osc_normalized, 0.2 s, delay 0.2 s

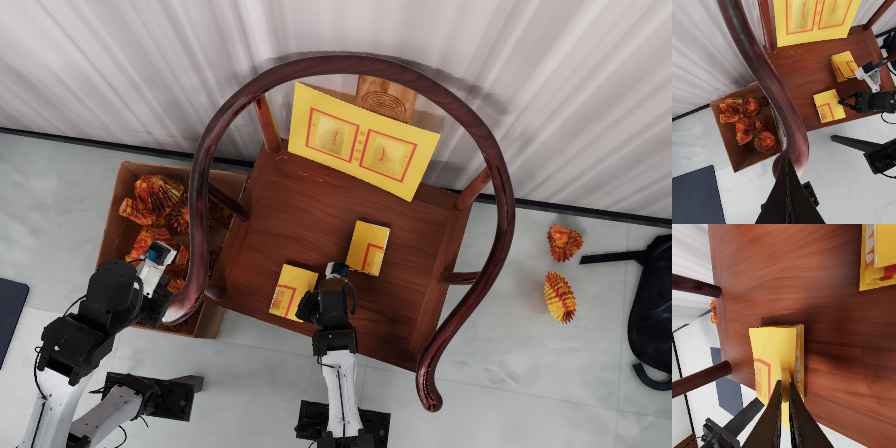R 276 -111 64, 38 42 -82, -16 -85 -51, 8. L 248 146 320, 50 -22 -84, -40 -92 0, 0. Camera 175 -186 1374, 21 3 -98, 14 -99 0

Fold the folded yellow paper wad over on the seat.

[0.000, 0.006, -0.029, -0.059, 0.010, 0.007, 1.00, 0.000, 0.000, 0.000, 0.000, 0.000, 0.000, 1.00]
